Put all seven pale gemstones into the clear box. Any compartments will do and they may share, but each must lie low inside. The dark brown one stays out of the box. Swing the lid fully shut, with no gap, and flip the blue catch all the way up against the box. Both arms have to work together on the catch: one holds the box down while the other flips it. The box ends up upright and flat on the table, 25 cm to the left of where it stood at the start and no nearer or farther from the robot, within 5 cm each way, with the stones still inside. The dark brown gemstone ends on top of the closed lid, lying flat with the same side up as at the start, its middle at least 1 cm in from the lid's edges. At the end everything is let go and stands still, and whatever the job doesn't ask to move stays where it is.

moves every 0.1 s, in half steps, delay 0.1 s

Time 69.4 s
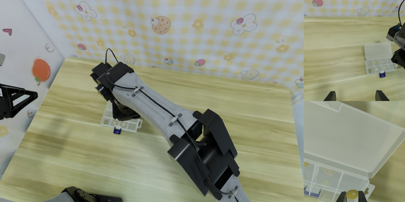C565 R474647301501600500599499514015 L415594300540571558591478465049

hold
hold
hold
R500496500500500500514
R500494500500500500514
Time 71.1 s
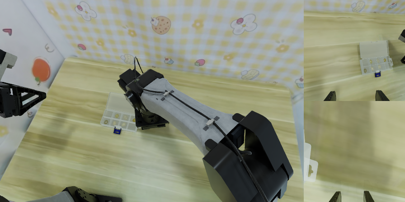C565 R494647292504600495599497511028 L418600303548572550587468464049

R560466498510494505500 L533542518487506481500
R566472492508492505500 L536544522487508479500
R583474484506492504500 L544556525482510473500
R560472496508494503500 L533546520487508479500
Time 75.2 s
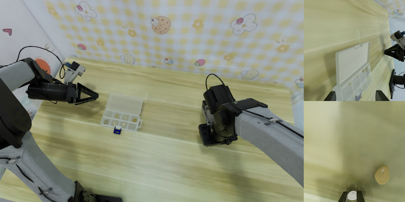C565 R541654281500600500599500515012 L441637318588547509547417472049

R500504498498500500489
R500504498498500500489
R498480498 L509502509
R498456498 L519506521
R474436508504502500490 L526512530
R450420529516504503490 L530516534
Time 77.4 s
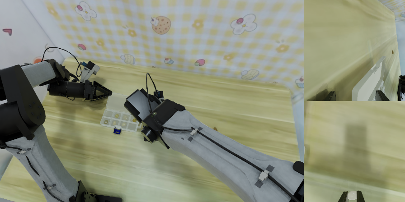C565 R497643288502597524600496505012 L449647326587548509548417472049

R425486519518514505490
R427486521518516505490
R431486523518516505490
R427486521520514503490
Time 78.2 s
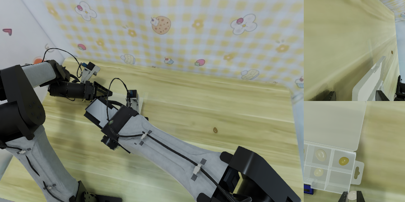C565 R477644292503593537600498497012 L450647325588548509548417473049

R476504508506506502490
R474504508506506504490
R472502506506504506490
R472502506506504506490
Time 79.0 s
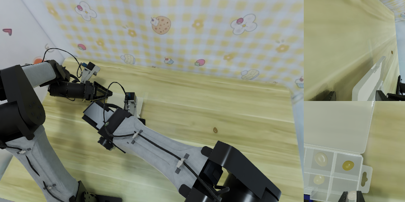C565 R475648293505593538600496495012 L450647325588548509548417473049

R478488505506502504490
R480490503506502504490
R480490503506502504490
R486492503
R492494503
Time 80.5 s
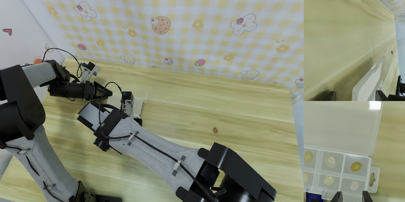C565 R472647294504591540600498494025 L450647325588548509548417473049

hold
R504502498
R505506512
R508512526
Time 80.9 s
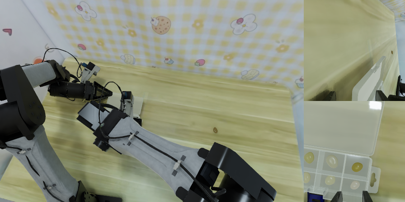C565 R472647294504591541600499494025 L450647325588548509548417473049

R507522518 L508498497
R513528511 L518498497
R510520501 L528492494
R514518495498496498500 L532484492
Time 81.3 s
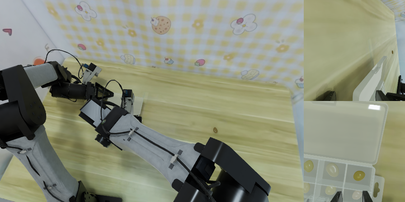C565 R471649296503591541600500493025 L451648325588547509547416472049

R516516493496496496500 L521468491
R518516493496496496500 L512450493
R517516491496496494500 L499436492
R517516491496496494500 L495432486
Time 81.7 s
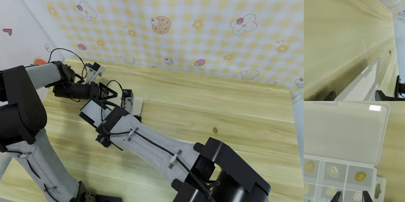C565 R471649297502591542600501493025 L455645323588547508547416472049

R517516491496496494500 L490438477
R517516491496496494500 L486446471
R517516491494498494500 L486464477
R517516491494498494500 L480474477
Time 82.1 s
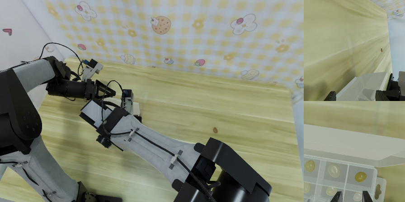C565 R471649297502591542600501494025 L456636319588547507547416473049

R517516491494498496500 L478480475
R517516491494498496500 L478482473
R517516491494498494500 L479482479504498504500
R517516491494498494500 L481486483504498504500
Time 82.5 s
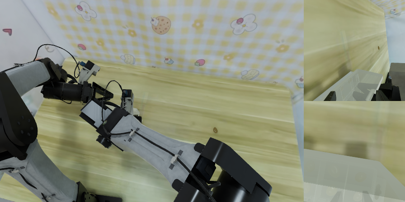C565 R471649297502591542600501494025 L455634316589546508546415474049

R517516491494498494500 L481490483
R517516491494498494500 L483490481
R517516491494498496500 L483490479
R517516491494498496500 L483490481
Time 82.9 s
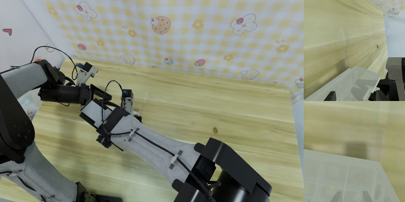C565 R471649297502591542600501494025 L454633314589545508546415473049

R517516491494498494500 L483492487502500506500
R517516491494498494500 L483494491502500506500
R517516491494498494500 L486496495502500506500
R517516491494498494500 L486496495
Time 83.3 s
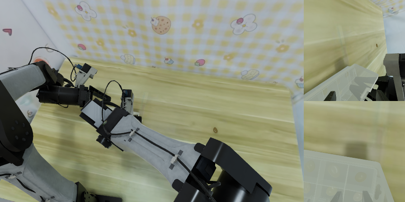C565 R471649297502591542600501494025 L454632312589545508546415472049

R517516491494498494500 L486496495
R517516491494498494500 L486496495
R517516491494498494500 L488496495
R517516491494498494500 L492498497
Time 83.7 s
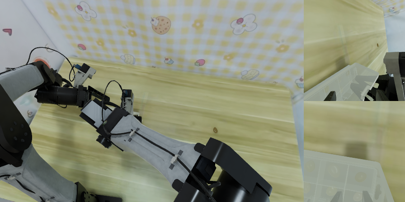C565 R471649297502591542600501494025 L453632312588546509547416472049

R517516491494498494500
R517516491494498494500
R517516491494498494500
R517516491494498494500
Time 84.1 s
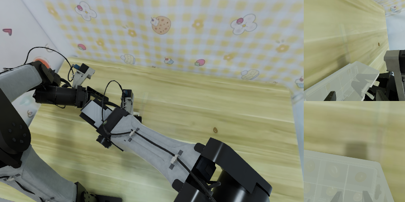C565 R471649297502591542600501494025 L452632312588547509548417472049

R510494495498498498500 L502504506498502504460
R502470500500500500500 L507510510499504510460
R497460484 L509516515499508514473
R488448473 L509518521497508518492
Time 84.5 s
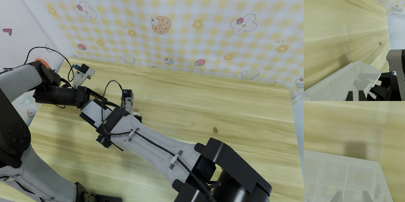C565 R472649296503591541600499494025 L451633312587549508550418472004

R461454462502510506527 L514518525497510518500
R437458452505520508527 L514518527497510518500
R442466468507522510513 L509516521497506514500
R450498469506528506500 L504516502497504508500
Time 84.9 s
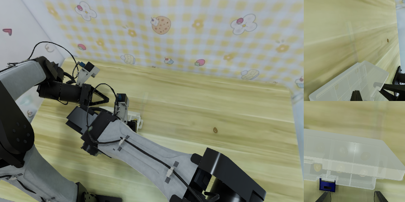C565 R467644289505592539600498492052 L453635313582557504555423469000

R458516467504532500500 L497516484496502504500
R461522485516528499500 L494518466
R464522494528518500500 L493518452
R482510505524512498500 L485520455
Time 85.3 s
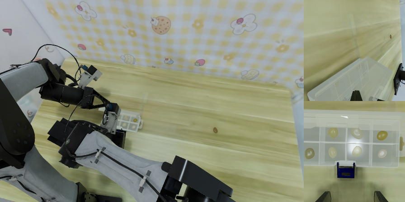C565 R460648283511591540598497481052 L453637309581558501556422471000

R493498513518508501500 L483526459
R497490514512506501500 L486536465
R497490512510506501500 L488540469
R497490510508504501500 L492540474
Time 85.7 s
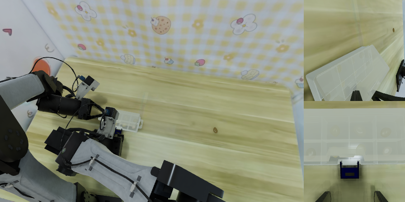C565 R459649283513588546598497479052 L450641302581558502556423470000

R497492508506504502500 L495538480
R496494506 L497536484
R496496504 L497526490
L499526492
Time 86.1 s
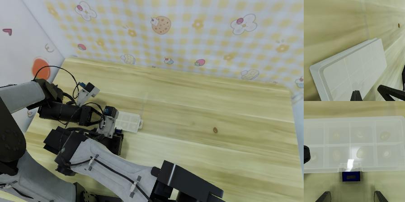C565 R458648285513587548597498477052 L449645299581559503557424468000

L499528492
L499530490
L499532488
L501536484494502500500
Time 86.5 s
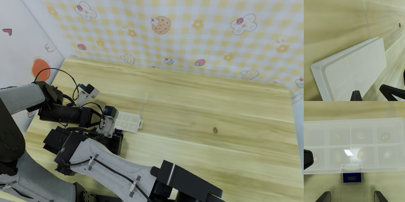C565 R458648285513587548597498476052 L449646298581558504556424467000

L501540482492502501500
L501540482492504503500
L499538484490506505500
L499538484490506505500
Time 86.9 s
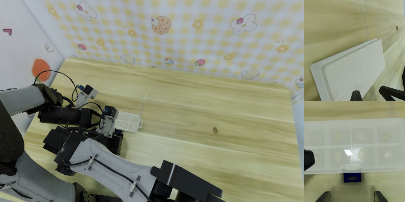C565 R458648285513587548597499476052 L450646298583556507555423468000

L499538484490506507500
L499538484490506507500
L499538482490506507500
L499538482488506507500
L499538482488506507500
R503512508500496500500 L499538484488508507500
R507522518 L499538484488508507500
R511536517 L499538484490506507500
R521546511498494494500 L499538484490508507500
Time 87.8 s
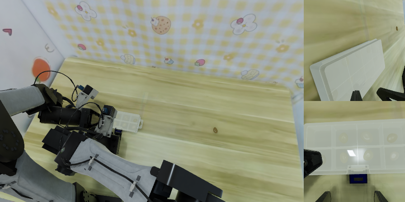C565 R456648286510586550597502477052 L450646298583556507555423468000

R523542509495496492500 L499538484488508507500
R522530503495496490495 L499538484488506507500
R518520501495498492495 L499538484490506507500
R516514501496498494495 L499538482488508507500
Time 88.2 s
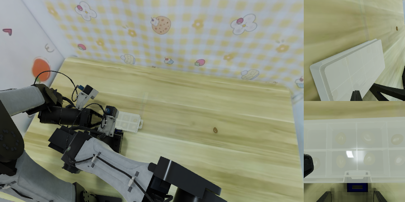C565 R457652287510586550598501478049 L450646298583556507555423467000

R516514501498498494495 L499538482488508507500
R516514501498498494495 L499538484490506507500
R514512501498498496495 L499538484490506507500
R508506501 L499538482488508507500
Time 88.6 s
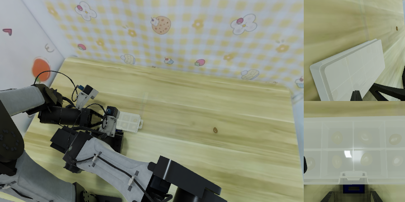C565 R458653287512586549598499479042 L450646298583556507555423467000

L499538482488508507500
L499538484488508507500
L499538484488508507500
L497538484490508507500
R502500498498500500495 L497538484490508507500
R502500498498500500495 L499538484488508507500
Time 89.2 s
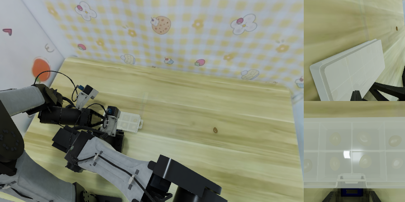C565 R459654287512586549598499480039 L450646298583556507555423467000

R502500498498500500495 L497538484488506507500
R504500498498500500495 L497538484488506507500
R504500498498500500495 L499538484488506507500
R504500498498500500495 L499538484488506507500
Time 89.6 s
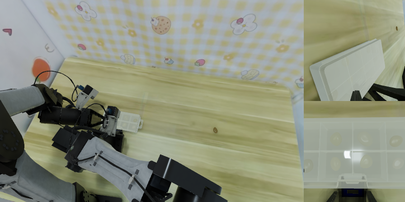C565 R458654287511586549598499480031 L450646298583556507555423467000

R504500498498500500495 L499538482488506507500
R504500498498500500495 L499538482488506507500
R504500498498500500495 L499538484488506507500
R502500498498500498495 L497538484488506507500
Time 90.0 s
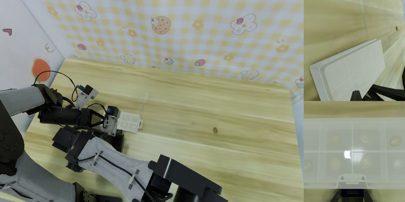C565 R458654287511586549598499480025 L450646298583556507555423467000

R502500498498500498495 L497538484488506507500
R500500498498500500495 L499538484488506507500
R500492498488500503509 L497538484488506507500
R500486496478500505500 L497538484488506507500
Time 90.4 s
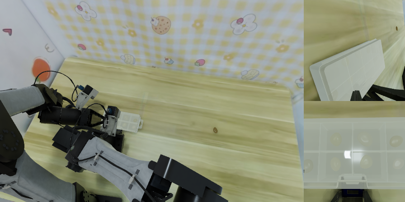C565 R458654287511586549598499480025 L450646298583556507555423467000

R500482498468500506500 L497538484488506507500
R498482498466500508500 L497540484488508507500
R488480501469500510500 L497540484489508509500
R482480505471500512500 L497540484489508509500
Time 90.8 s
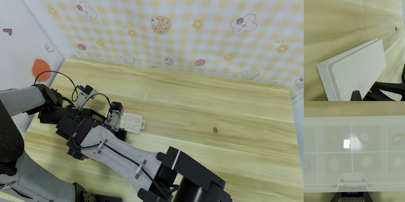C565 R461653287510594533598497479025 L450646298583555507554423467000

R480482507473500512500 L497538484489508509500
R480482507473500512500 L497538484489508509500
R481482509473500512500 L497540484489508509500
R481482509473498512500 L495538484489506509500
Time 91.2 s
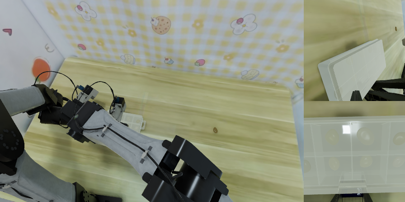C565 R461651287507599514598496479025 L450646298583555507554422468000

R480484507483498511500 L495538484489506509500
R480488507495498508500 L495538484489506509500
R480488507503498508500 L495538484489508509500
R480488507504500506500 L495538484489508509500
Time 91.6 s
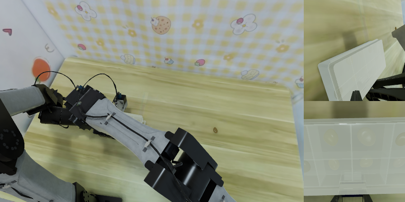C565 R461650287504600503598496479025 L450646298583555507554422468000

R480488507504500506500 L495538484491508509500
R480488507504500506500 L495538484491508509500
R480488507504500506500 L495538484489508509500
R484490505504500506500 L495538484489508509500
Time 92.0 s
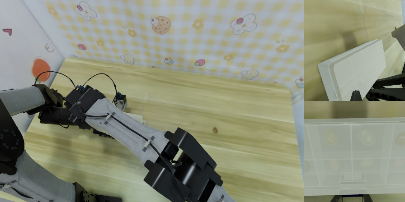C565 R461650287505600503598496479025 L450646298583555507554422468000

R484490505504500506500 L495538484491508509500
R486490507504500506500 L495538484491508511500
R489490509504500506500 L495538484489508511500
R491492509 L495538482489508511500
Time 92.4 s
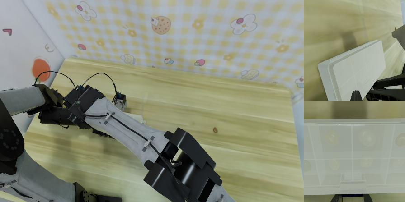C565 R461650287505600503598496479025 L450646298584554508554422468000

R490494507 L495538482489508511500
R492494507 L495538482489508511500
R492494505 L495538482489508511500
R494494504 L493538482489508511500
R496496502 L493538480489508511500
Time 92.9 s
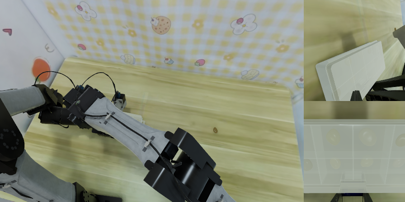C565 R460650288504600504598497479025 L450646299584554508554422467000

R498496502 L493538480489508511500
L495538480489508511500
L495538480489508511500
L495538480487508511500
R503498486508502497521 L495538480487508511500
